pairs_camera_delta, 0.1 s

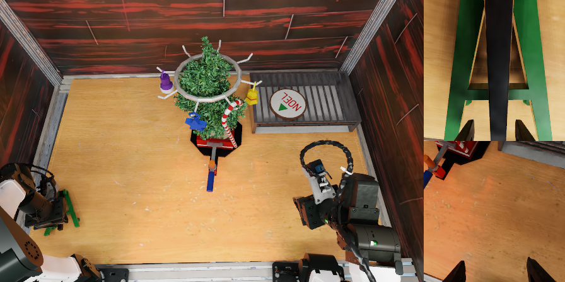R 240 141 721, -20 -13 97, 94 -31 15, 58. L -469 248 875, 4 57 82, 96 -24 12, 35. Camera 924, -2 -46 -89

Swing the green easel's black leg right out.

R: position x=-2 y=-11 z=-9 rotation rx=+3.1 ry=-0.5 rz=+0.2 grip=+1 | L: position x=+0 y=-1 z=+5 rotation rx=+1.1 ry=+0.5 rz=-0.7 grip=-1
